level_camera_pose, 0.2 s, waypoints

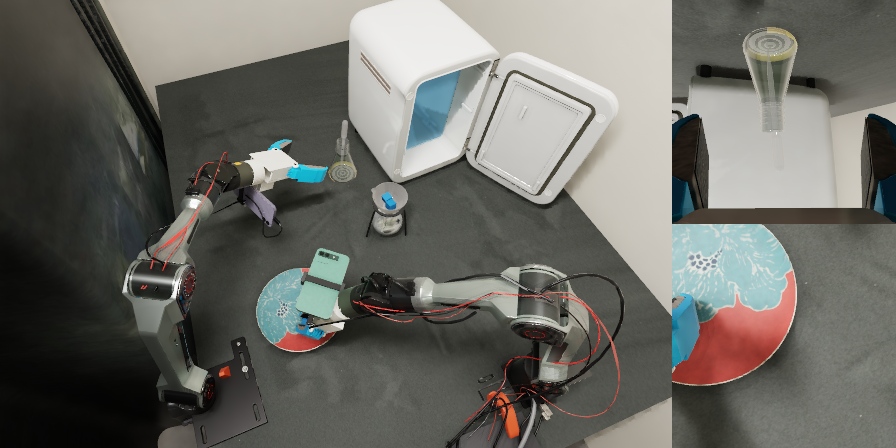R -89 929 319, -47 87 13, 25 -1 97, 18. L -93 802 719, 57 52 64, -73 -4 68, 119. Camera 962, -1 84 54, 100 2 0
R478732330453587513525499597018 L477700430557552564427496568119

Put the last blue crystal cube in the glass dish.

R478731330453587513525499597013 L478701431558552563428496569112
